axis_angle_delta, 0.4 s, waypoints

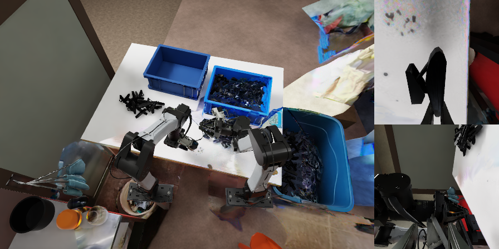R 286 3 147, 11 99 1, 1 1 -100, 38. L 223 130 63, -7 6 -100, -94 33 9, 10. Camera -133 43 959, 46 3 -89, 5 -100 -1

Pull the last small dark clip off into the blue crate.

right position: -1.1 3.1 -0.9; rotation: -0.08 0.41 0.91 3.7; gripper: 3.8
left position: 3.6 0.0 5.4; rotation: -0.21 -0.22 -0.95 15.4; gripper: 0.5
